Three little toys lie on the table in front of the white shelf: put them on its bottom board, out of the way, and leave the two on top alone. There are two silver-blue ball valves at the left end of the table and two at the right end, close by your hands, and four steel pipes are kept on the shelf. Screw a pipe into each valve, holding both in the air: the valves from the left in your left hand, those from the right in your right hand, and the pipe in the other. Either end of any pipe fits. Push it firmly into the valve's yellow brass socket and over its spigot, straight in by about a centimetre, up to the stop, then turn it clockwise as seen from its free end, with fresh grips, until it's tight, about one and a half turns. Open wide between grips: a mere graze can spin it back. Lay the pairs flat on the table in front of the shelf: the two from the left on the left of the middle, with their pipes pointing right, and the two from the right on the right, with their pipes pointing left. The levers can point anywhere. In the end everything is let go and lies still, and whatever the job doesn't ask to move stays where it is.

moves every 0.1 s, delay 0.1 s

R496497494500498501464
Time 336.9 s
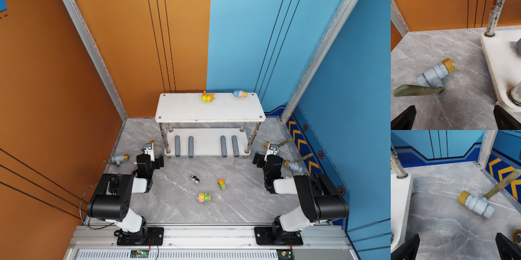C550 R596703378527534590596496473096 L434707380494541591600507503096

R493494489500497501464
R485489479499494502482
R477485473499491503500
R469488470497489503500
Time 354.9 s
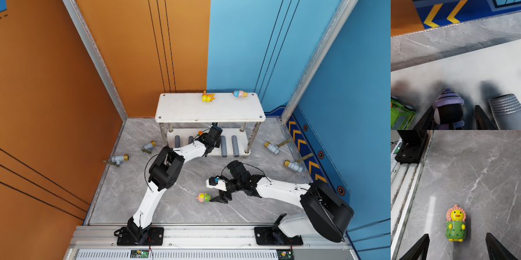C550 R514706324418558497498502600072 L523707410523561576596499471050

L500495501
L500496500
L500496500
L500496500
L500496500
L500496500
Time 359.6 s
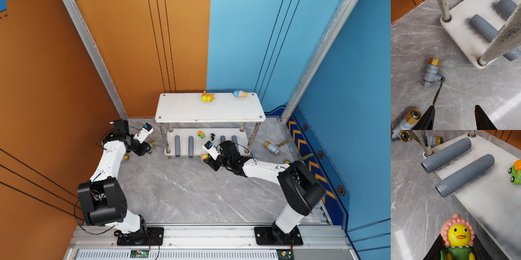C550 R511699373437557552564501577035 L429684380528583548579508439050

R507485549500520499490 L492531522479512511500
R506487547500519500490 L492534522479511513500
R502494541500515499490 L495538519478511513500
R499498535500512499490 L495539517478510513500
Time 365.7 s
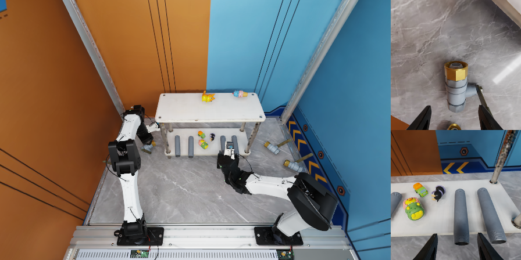C550 R536689373502531595600503497051 L420706403503599512560508420059

R506517501498502496500
R504514500498502496500
R505512499498502496500
R505512499498502496500
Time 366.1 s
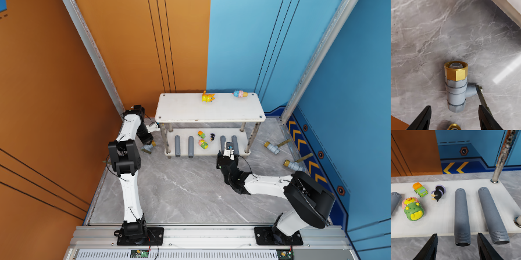C550 R535690373502531595600503497051 L420706403503599512560508420059

R505512499498502496500
R505512499498502496500
R505510499498502497500
R504507498
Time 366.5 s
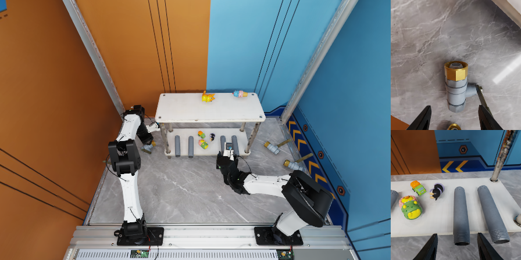C550 R536692373503532595600501496051 L420706403503599512560508420059

R503504498
R503504499
R501503499
R501502499
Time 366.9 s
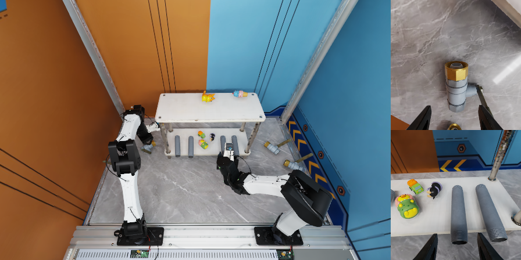C550 R537693373504532595600500495051 L420706403503599512560508421059

L500502499
hold
hold
hold
L500502499
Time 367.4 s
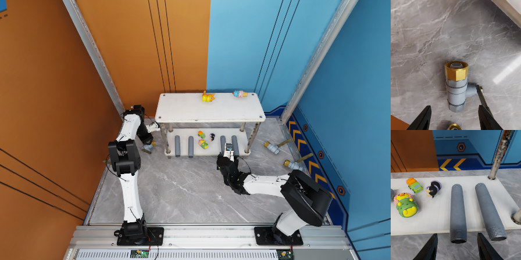C550 R537693373505533594600500495051 L420706403503599512560508421059

hold
R500504504 L500508500499500500494
R501508508 L501514501499500500494
R501516516501499500500 L501525502
R499521521 L502536503
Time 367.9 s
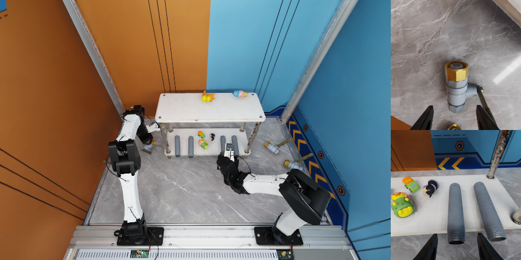C550 R539696375507533594600499493051 L420707403503599512560508420054

R496520523502496501500 L502540505
R492515523502495502500 L502539508
R490507520503495503500 L502531509
R489502519504496503500 L501524509
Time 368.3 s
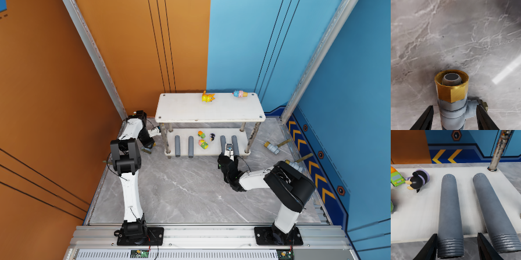C550 R541706380508536593600497492051 L420718403503599510560506420054

R488495515504496503500 L501515506
R489493512504496502500 L501510504
R491494507502496501500 L501508502
R490494506502496501500 L501507501
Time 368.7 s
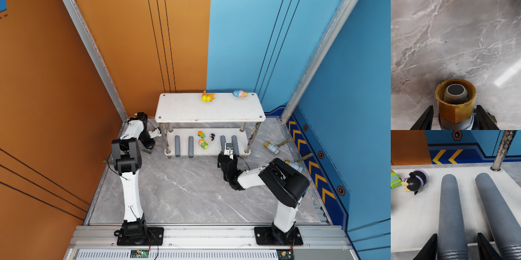C550 R540706383507534594600499493050 L420720405503599512560508420054

R490494505502496501500 L502507500
R490494505502497501500 L502507499
R492494505502497501500 L501507499
R494495504 L501505499
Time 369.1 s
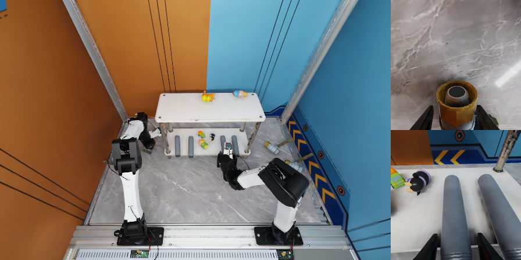C550 R539705383505533594600499495050 L420721405503599512560507420053

R497497502501499501460 L500503500500499500460
R499499501500500501460 L500501500500499500460
R499500500500500500468 L499500499500499500460
R500500500500500500467 L499500499500499500460
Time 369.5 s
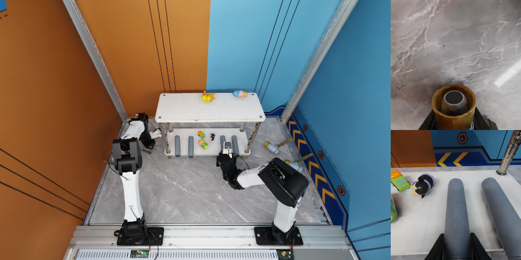C550 R538705384504532595600500496033 L421722405503599511560507420041

R500499500500500500467 L499500499500499500460
hold
R499492501502501502490 L499489500
R499484501504501503490 L499477500502500500490
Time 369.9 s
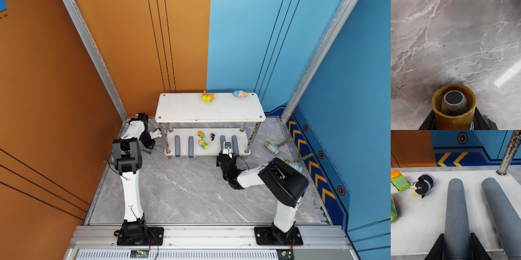C550 R538705384504532595600499496033 L421722404503599511560507421041

R498468502507502506490 L498459491503504498490
R498452502511503508490 L497441484506507497490
R498442493513504510490 L497438472506511494490
R497434484515505512490 L496435467509514492490
R497443471513504512490 L497439468513517491490
R501460461509504509490 L500448469513519491490
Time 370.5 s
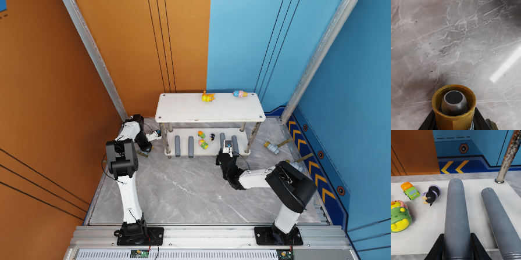C550 R535693380501526597600505498033 L419714391510599508554501416041

R500476458504499506490 L506456471513521491490
R496482459501494505490 L510459473513522491490
R489481465500487506490 L515459474514523492490
R483479470500482507490 L518458474514523493490
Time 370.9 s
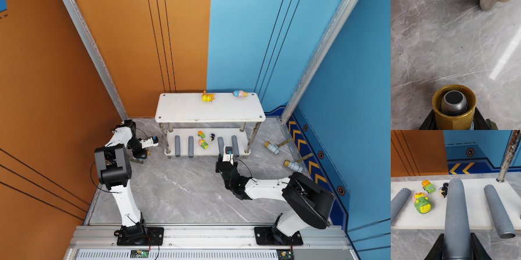C550 R532690367492528596600506506033 L420711379519598507539499408041

R477481473499478507490 L522458475513523495490
R473484473498476506490 L526460475512523495490
R470486472497473504490 L529463475511523496490
R469485472497472504490 L533466473509523496490
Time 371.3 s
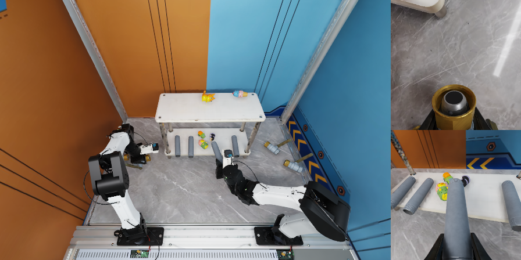C550 R526689359471533590596510527033 L424706369523597508521503402041

R469485471497472504490 L537467473508523497490
R469485470498471505490 L538467473507523497490
R469484469498471505490 L535468475507521497490
R468482469498471506490 L533470476507519497490
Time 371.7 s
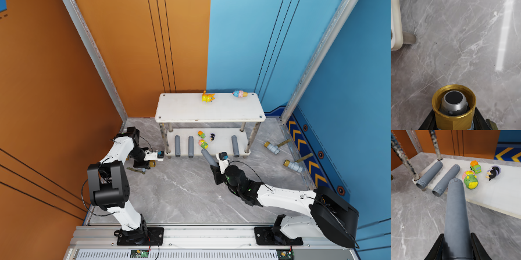C550 R518690351449541575585513551033 L435703361524597504499504400041

R469480469498471506490 L528473479506517497490
R468477470498471507490 L526474481505515498490
R466472471499470508490 L522476485505513498490
R465467473499470510490 L519477487505511498490
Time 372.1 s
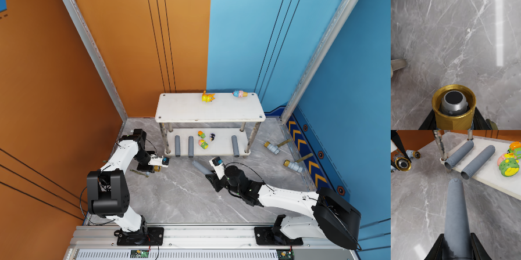C550 R511694341432550554569518570033 L442700355524597502485505401041

R465466476500472511490 L515478488505509498490
R467471478500474510490 L513478490505508498490
R469476481500478508490 L512479491505507498490
R472478485501482507490 L511479492505507498490
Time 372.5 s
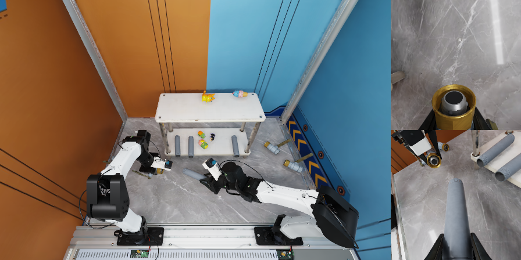C550 R503692334420550533550525583033 L446699353524597500478506403041

R475477491502486508490 L510480492504506498490
R476475495503489509490 L509480493504506498490
R478475497504491509490 L509480492504506498490
R479474498505493509490 L509480492505507498490
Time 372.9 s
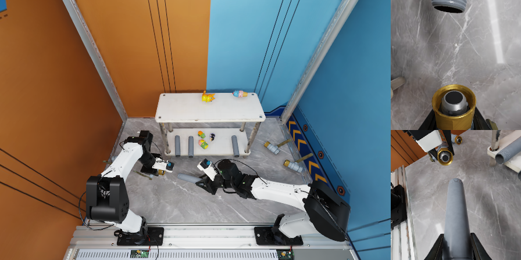C550 R499693333418551524543528586033 L448698351524597499474506404041

R482473498505494509490 L508481493505506498490
R482472499506495509490 L506481495505504498490
R481473500506495509490 L504482497504503498490
R480473501506495509490 L503482498504503498490
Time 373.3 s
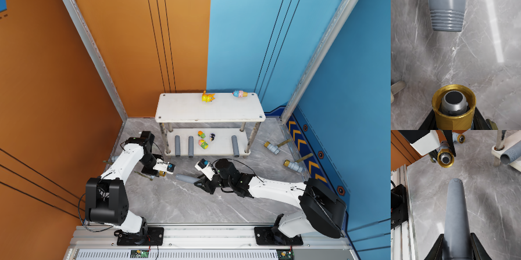C550 R497693333417552523541528587033 L449698350524597499472506404041

R479474501506496509490 L503482498504503498490
R482472501506496509490 L503482499504502498490
R484471501506496510490 L503483500504502498490
R486470502506497510490 L503487502504501498490
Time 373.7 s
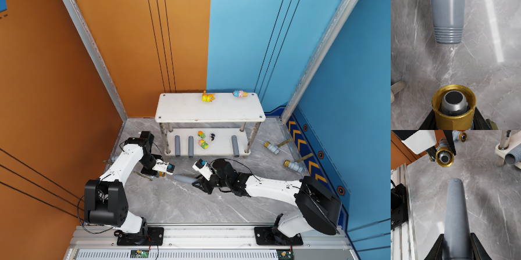C550 R495694333418552521541528587033 L449696348524597500471507405041

R487471501506497510490 L503491504503501498490
R487471501506497510490 L503496503
R487471501506497510490 L503499502
R488472501506497509490 L503500502
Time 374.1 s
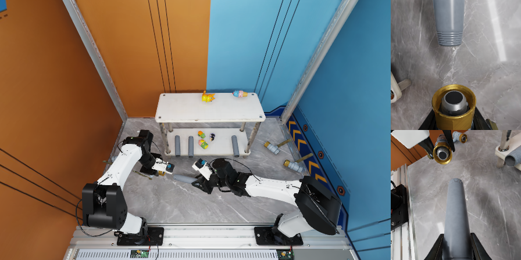C550 R494692333417551522540528587033 L450693349525597502470510405041

R491477500505498508490 L502500502
R495483500504499506490 L501500502
R498490500502499503490 L501500502
R500493500
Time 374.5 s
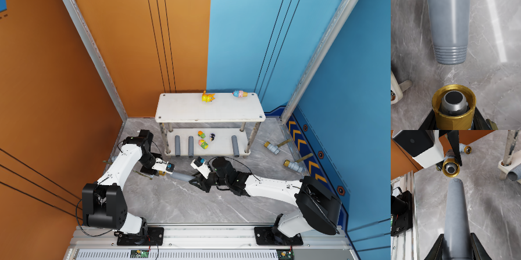C550 R492688333413545522536527589033 L450693349526597502470510405041

R501496500
R502498500
hold
R501501501
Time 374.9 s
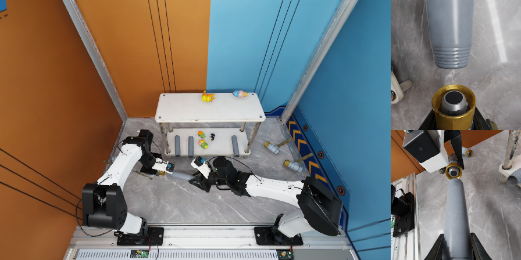C550 R492686333412543521535527590033 L450693349526597502470510405041

R501503501
R501503501
R501503501
R502504501
R501503501
R501503500
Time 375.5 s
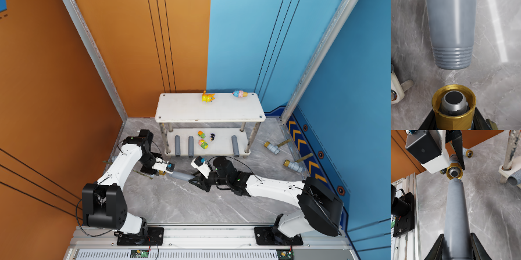C550 R492686333413544521535527590033 L450693350526597503470511405041

R500502500
R500502500
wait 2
R497501501
R494500502
R492499503
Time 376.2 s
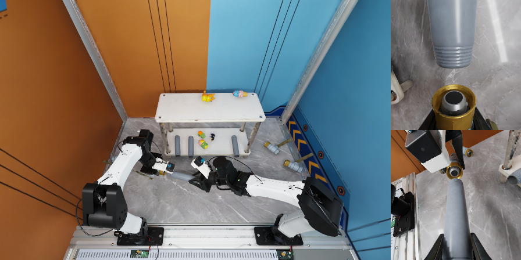C550 R491686333413544521535527590033 L450693350526597502470510405041

R491501503
R491505502499501498490
R492507500498502497490
R492508500498502497490
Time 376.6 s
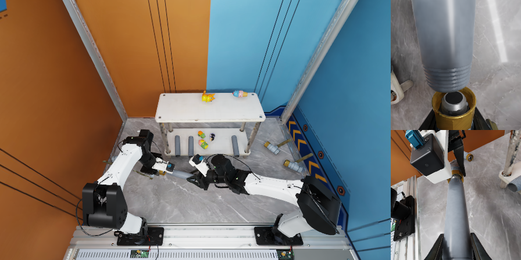C550 R489684334412543521535526590033 L450693350526597502470510405041

R493507502498502497490
R493507503498502497490
R493507503498503497490
R495507501498502498490
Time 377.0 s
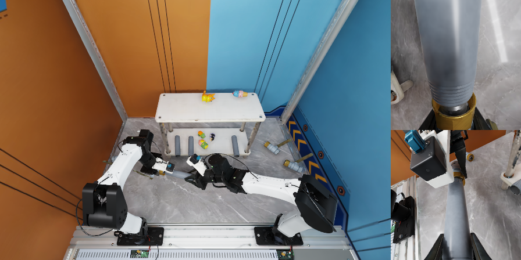C550 R486683335412543521535526590033 L450693350526597502470510405041

R497508501498502498490
R498509501498502498490
R498509501498502498490
R498508501498502498490
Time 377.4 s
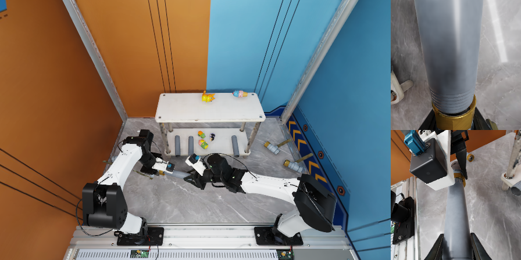C550 R486683334413544521535526590033 L450693350526597502470510405041

R499508501498502498490
R499506500
R500504500
hold
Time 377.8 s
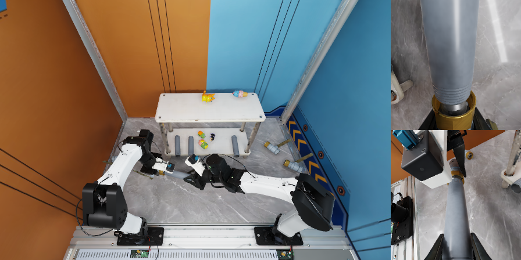C550 R486685334414545522537527589033 L450693350526597502470510405041

hold
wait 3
R498500500
R497500500
R495500501
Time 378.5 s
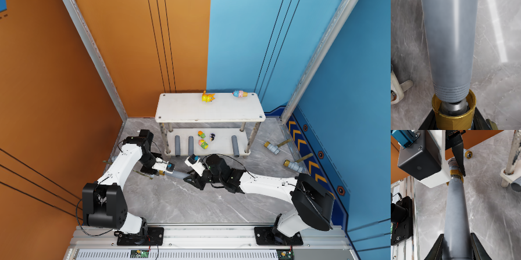C550 R485685335414546522537527589033 L450693350526597502470510405041

R495500501
R494500502
R494500502
R495499502
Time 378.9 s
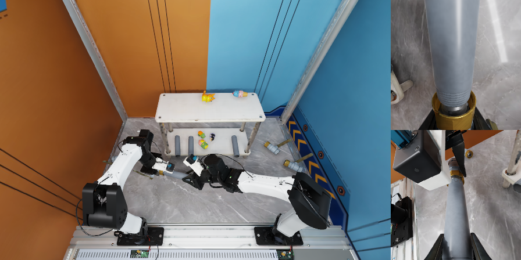C550 R484686335414546522537527589033 L450693350526597502470510405041

R495500502
R497500501
R498500501
hold
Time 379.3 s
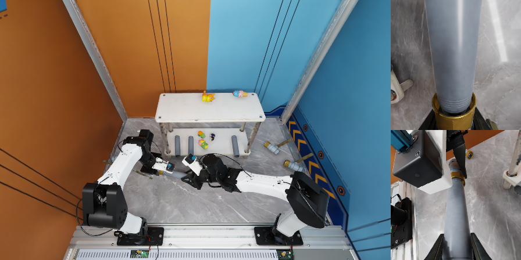C550 R483686335414546522537527589033 L450693350525597502470510405041

hold
R495499502 L503499498
R492499503501500501490 L504499497499501498490
R492499503 L505499497
R494498502 L508498496499502496490
R495496501502500502490 L511498494498502494490
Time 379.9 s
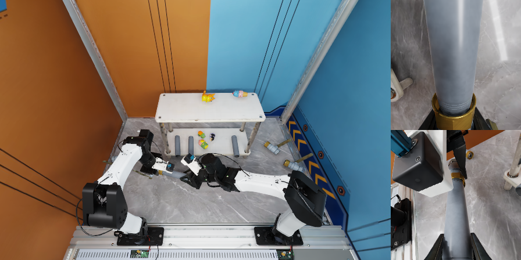C550 R481686336414546522537527589033 L449694350523597503470510405041

R496496501 L512498494498502494490
R496496501 L511498494498502494490
R496496501 L511498494498502494490
R496496501 L511498494498502494490
R497497501 L509498495498501495490
R498499501501499501490 L506499497499501497490
R499499501 L504499498
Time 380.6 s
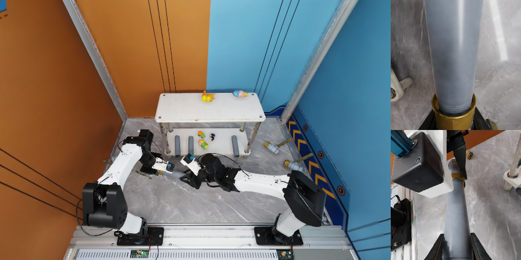C550 R481686336414546522537527589033 L449694350523597503470510405041

L504499497
L504499497
L504499497
L504499498
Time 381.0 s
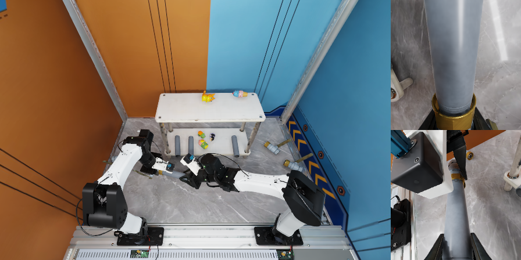C550 R481686336414546522537527589033 L449694350524597503470510405041

L504499498
L504499497
L504499498
L503499498
L503499498
L503499498
L503499499
L503500499
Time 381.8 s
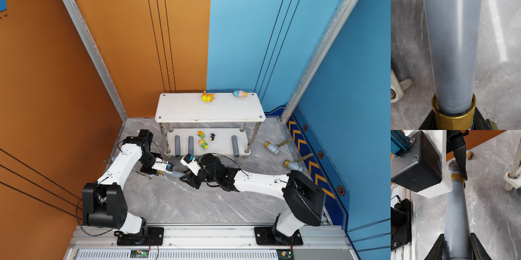C550 R481686336414546521536527589033 L450693350525597502470510405041

L503500499
L503500499
L502500499
L502500499
L502500499
L502500499
L502500499
L502500499
L502500499
R500499500492502503490 L503500499501500499490
R500499499484503505490 L503499499503500498490
R499499499477504508490 L503499499504499498490
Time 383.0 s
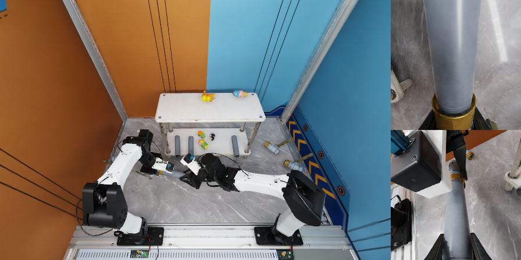C550 R481686336413545520536530588033 L450693350525597503470510405041

R498499498473504509490 L503500498505499497490
R497499498471504510490 L502500498506499498490
R496499498471504511490 L502499497506499498490
R496498499470505511490 L502499498507499498490
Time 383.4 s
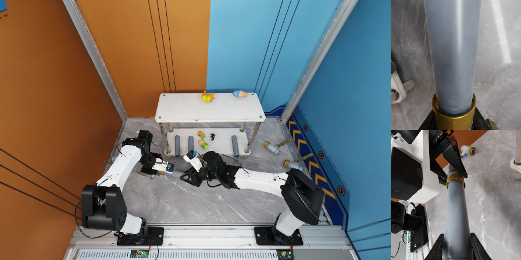C550 R481685336410543512536554576033 L450694350527596506471515406041

R497499499471505511490 L502499498507499497490
R497499499471505511490 L503499497506499497490
R498499499471506511490 L503499498506499497490
R498499500471506510490 L503499499506499497490
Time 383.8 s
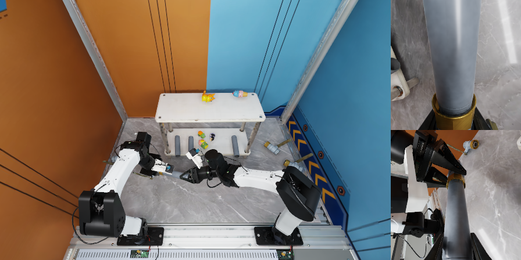C550 R481685335407537505533576556033 L450693350528595512472520406041

R498499500471506510490 L504499499507499496490
R498499501471506510490 L503499500507499496490
R499499501471506510490 L503499500507499497490
R499499501471506510490 L504499501508499497490
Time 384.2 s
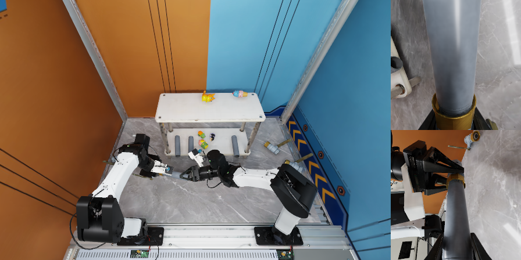C550 R480684334404529500527591531033 L450693350529594516473524407041

R499499502471506510490 L504499502508499497490
R499498502471506509490 L503499503508499497490
R499498502471507509490 L503499504508500497490
R500498502470507509490 L503499504509500497490
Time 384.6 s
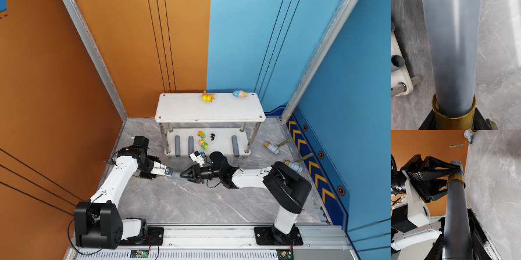C550 R480684334402520496519598504033 L450693349530593520475528407041

R500498502470507509490 L502499504509499497490
R500497503478506507490 L502498504508500498490
R500497504486505504490 L502498505507500498490
R500498504493505502490 L503498505506501498490
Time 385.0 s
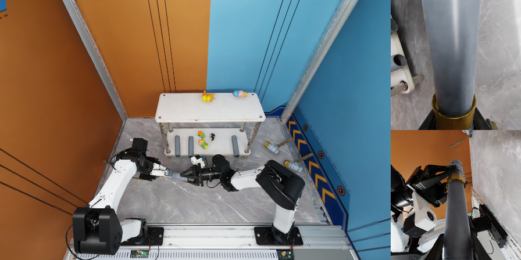C550 R480683334401512496513597481033 L450693349531592523476531408041

R500499504496504501490 L503499504505501499490
R500501503498504501529 L502500504504501499490
R500501503499504501529 L502500504504500499490
R500502503499504500525 L502501504504500499490
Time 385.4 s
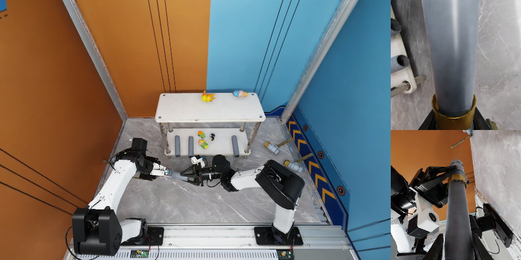C550 R480680335400507497507598482061 L452693348536591522475532408041

R501514501495502495500 L494499509506498503490
R501515501495502495500 L490499510506497506490
R502514500495502495500 L489499509505497506490
R502514499496504495500 L490500508504497506490
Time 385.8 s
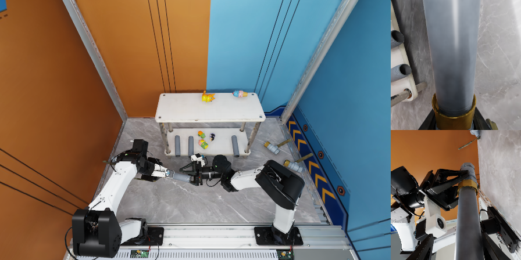C550 R479679335400507499507598481061 L453693348538589524475535409041

R502514498496507494500 L490500507503497505490
R502513498497512494500 L491500505502497504490
R503509499498516494500 L494499505502498503490
R503505501499520494500 L498498504
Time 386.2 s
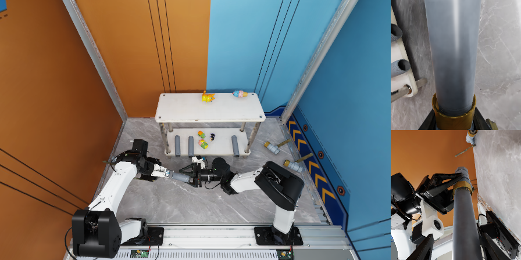C550 R479683335401510509508597479061 L451694349533591525475535410041

R504502503500522494500 L499498503
R505504505500520494514 L500497502
R507507507499518494514 L501498501
R507508507522509489508 L501498501
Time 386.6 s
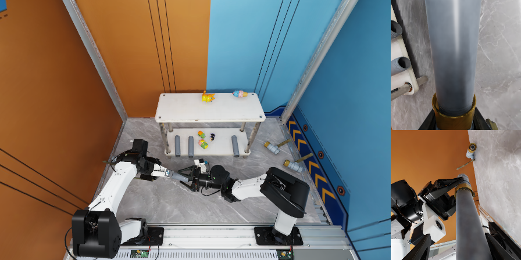C550 R477681334405512528506598480074 L451694350532591526475535410041

R507509505544502482500 L501498501
R507509502562496476500 L501498501
R506508499572492472500 L501498501
R505508497577490470500
